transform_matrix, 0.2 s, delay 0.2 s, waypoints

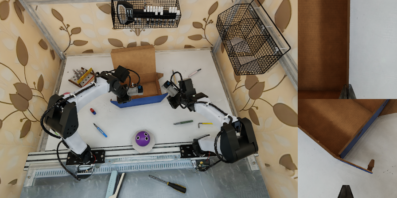R 288 -166 92, 46 45 -77, 70 -71 0, 0. L 291 61 99, 6 -33 -94, -99 -10 -3, 2. Camera -141 -33 889, 48 -2 -88, -6 -100 -1
right matrix: 0.546 0.701 0.459 0.288 0.537 -0.714 0.450 -0.166 0.643 0.001 -0.766 0.092; gripper: 0.000
left matrix: 0.089 -0.994 0.063 0.291 -0.939 -0.105 -0.327 0.061 0.332 -0.030 -0.943 0.099; gripper: 0.002

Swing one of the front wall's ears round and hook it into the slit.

right matrix: 0.549 0.696 0.462 0.318 0.533 -0.718 0.449 -0.163 0.644 -0.001 -0.765 0.092; gripper: 0.001
left gripper: 0.000
